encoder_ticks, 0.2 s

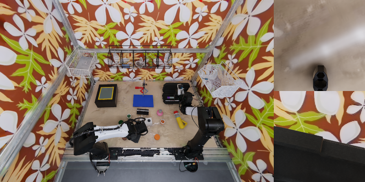R joints -2 102 43 50 -6 -11, 493 -295 150, 98 10 -17, 13 -98 17, 11. L joints -67 82 47 -50 -4 -41, 104 91 42, 9 -4 -100, -43 -90 0, 28. Camera -125 60 896, 63 1 -78, 0 -100 -1
2030,3210,2542,2611,1975,1918,11,1286,2980,2580,1479,2006,1578,28

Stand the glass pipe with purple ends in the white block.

2015,3081,2576,2291,1913,1729,15,1292,3014,2535,1561,2004,1596,28
